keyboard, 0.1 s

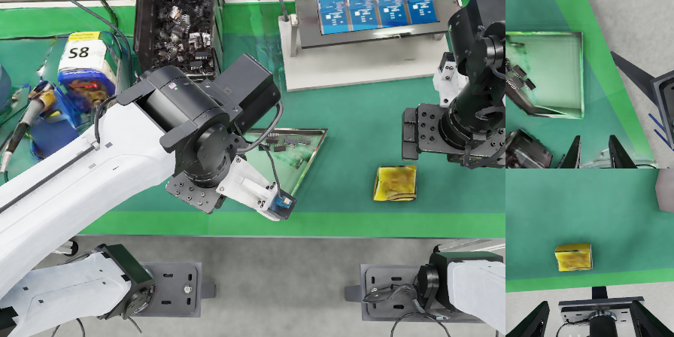R 224 596 186, -2 100 -7, 99 1 -12, 79. L -85 593 149, 0 100 -1, -48 -1 -88, 29. Camera 712, -6 96 28, 100 6 0

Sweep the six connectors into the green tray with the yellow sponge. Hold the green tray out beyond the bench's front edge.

-
